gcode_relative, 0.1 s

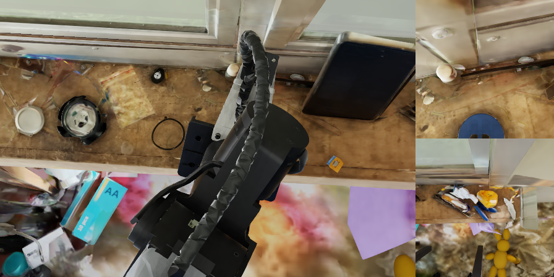R 271 -275 319, 47 0 -88, -1 -100 -1, 93. L 338 66 44, 57 -14 -81, -21 -98 2, 5. Camera 238 105 726, 12 0 -99, 7 -100 1

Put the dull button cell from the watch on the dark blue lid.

T2 G91 G1 X0.5 Y-0.3 Z-2.3 A0.1 B-0.5 C-0.2 S0.0
